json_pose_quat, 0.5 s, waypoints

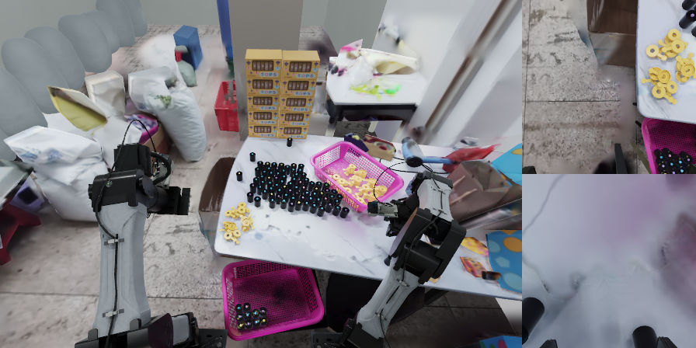R 352 -423 96, 4 16 -99, 98 -21 1, 62. L 276 276 318, 50 1 -87, 0 -100 0, 92. Camera -96 19 846, 68 2 -74, 3 -100 0
{"right": {"position": [0.352, -0.423, 0.096], "rotation": [0.051, -0.775, -0.626, -0.067], "gripper": 0.062}, "left": {"position": [0.276, 0.276, 0.318], "rotation": [0.003, -0.966, 0.000, -0.258], "gripper": 0.092}}

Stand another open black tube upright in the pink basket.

{"right": {"position": [0.378, -0.507, 0.066], "rotation": [0.040, -0.829, -0.555, -0.060], "gripper": 0.063}, "left": {"rotation": [0.002, -0.966, -0.001, -0.259]}}
